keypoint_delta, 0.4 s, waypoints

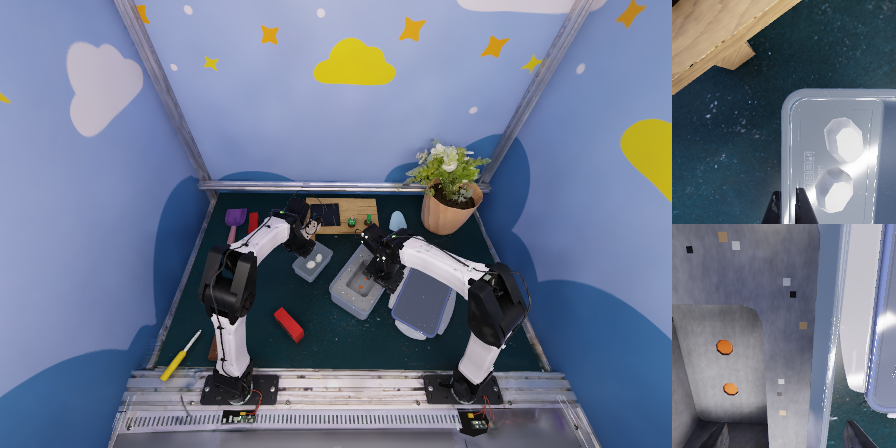R 157 794 404, -2 100 8, 82 6 -57, 61. L -92 807 528, 16 96 24, 82 0 -57, 5. Camera 880, 2 78 63, 100 -2 0

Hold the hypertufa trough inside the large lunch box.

R502530501510501499503498504 L499517501497499505506499499
